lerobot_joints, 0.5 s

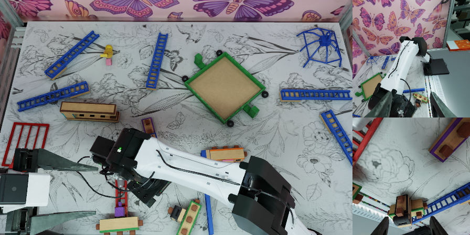R joints 67 126 109 -85 0 18, 147 43 94, -10 -19 -98, 75 -66 5, 54. L joints -15 53 91 -81 66 49, 79 122 448, 5 -96 -28, -99 -1 -15, 54. Camera 3 2 866, 40 0 -92, 0 -100 0
{"right_j1.pos": 66.6, "right_j2.pos": 126.4, "right_j3.pos": 109.2, "right_j4.pos": -85.4, "right_j5.pos": -0.4, "right_j6.pos": 18.2, "right_grip.pos": 59, "left_j1.pos": -14.6, "left_j2.pos": 52.9, "left_j3.pos": 91.4, "left_j4.pos": -81.1, "left_j5.pos": 66.2, "left_j6.pos": 49.4, "left_grip.pos": 58}

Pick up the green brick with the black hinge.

{"right_j1.pos": 72.2, "right_j2.pos": 117.8, "right_j3.pos": 95.4, "right_j4.pos": -83.5, "right_j5.pos": -1.4, "right_j6.pos": 7.6, "right_grip.pos": 60, "left_j1.pos": -14.6, "left_j2.pos": 53.3, "left_j3.pos": 90.7, "left_j4.pos": -80.4, "left_j5.pos": 66.2, "left_j6.pos": 49.4, "left_grip.pos": 60}
